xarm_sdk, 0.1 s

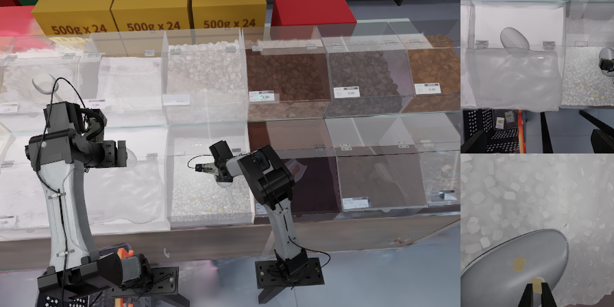R 420 -33 88, 47 12 -87, 88 -9 46, 9. L 275 277 446, 49 2 -87, 2 -100 -1, 92. Camera -141 -38 1064, 55 -3 -84, -6 -100 -1
right.set_servo_cartesian([419.6, -33.3, 88.0, 152.0, -8.8, 88.5])
right.set_gripper_position(86)
left.set_servo_cartesian([275.3, 277.1, 446.3, -179.3, -29.0, 0.6])
left.set_gripper_position(850)

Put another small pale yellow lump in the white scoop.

right.set_servo_cartesian([422.6, -44.6, 80.7, 150.5, -6.7, 90.6])
right.set_gripper_position(41)
left.set_servo_cartesian([275.3, 277.1, 446.5, -179.3, -29.1, 0.6])
